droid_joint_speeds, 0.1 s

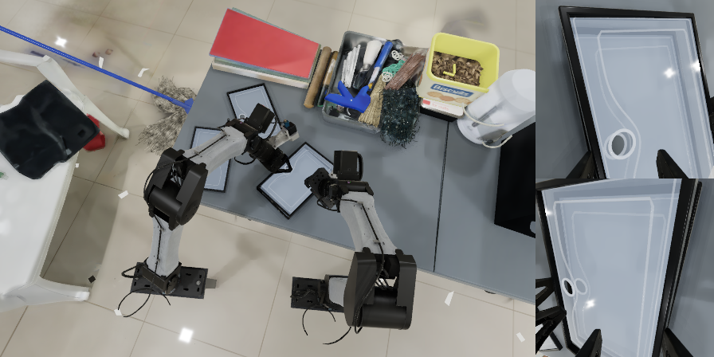R joints 2 84 45 -29 -18 44, 307 -165 56, 35 33 -88, -53 -70 -47, 48. L joints -27 124 90 -37 37 12, 372 -75 44, -5 -65 -76, -70 -52 49, 49. Camera 5 -45 902, 35 2 -94, 9 -100 1

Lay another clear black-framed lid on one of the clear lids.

[-0.02, 0.10, -0.17, 0.19, 0.04, -0.03, 0.49, 0.02, 0.06, -0.08, 0.15, -0.05, -0.05, 0.49]
